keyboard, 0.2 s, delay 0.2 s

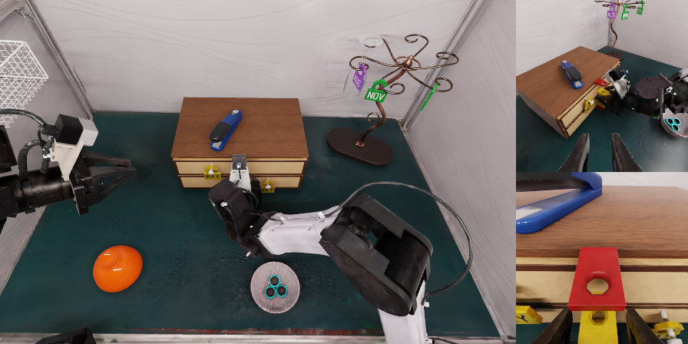R -26 593 431, -1 31 95, 100 -1 2, 49. L -227 398 306, 77 31 55, 59 -2 -81, 20. Camera 688, 3 79 61, 100 -3 0

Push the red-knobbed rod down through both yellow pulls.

R> d34 r23 s26 k8 q2 l6
